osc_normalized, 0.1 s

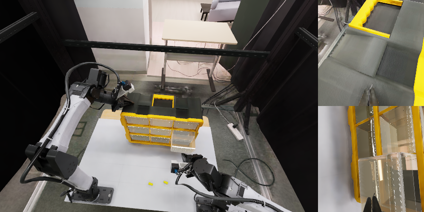R 177 -127 174, 72 48 -51, 61 -8 79, 0. L 354 148 327, 31 -75 -58, -93 -35 -4, 0. Camera -86 -14 859, 63 4 -77, 9 -100 2

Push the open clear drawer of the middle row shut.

[0.091, -0.003, -0.001, -0.018, -0.065, 0.011, 1.00, 0.000, 0.000, 0.000, 0.000, 0.000, 0.000, 1.00]
